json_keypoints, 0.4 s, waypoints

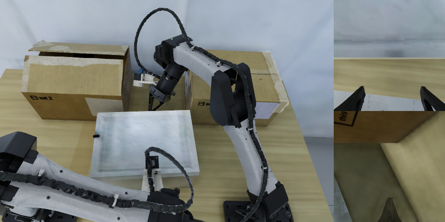R 312 18 85, -49 45 -75, 65 -39 -66, 0. L 20 4 119, 49 7 -87, 8 -100 -3, 81. Camera -116 -4 720, 56 -4 -83, 1 -100 6
{"right": {"points": [371.2, -35.5, 174.8, 305.9, 22.3, 91.8, 318.9, 14.6, 78.7]}, "left": {"points": [-39.4, -3.9, 223.3, 23.8, -46.5, 117.6, 15.3, 54.3, 120.4]}}

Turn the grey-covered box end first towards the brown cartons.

{"right": {"points": [327.4, -36.9, 188.0, 260.4, 19.9, 105.6, 273.2, 12.2, 92.3]}, "left": {"points": [4.8, -0.5, 207.8, 72.2, -42.7, 105.0, 63.5, 57.1, 107.1]}}
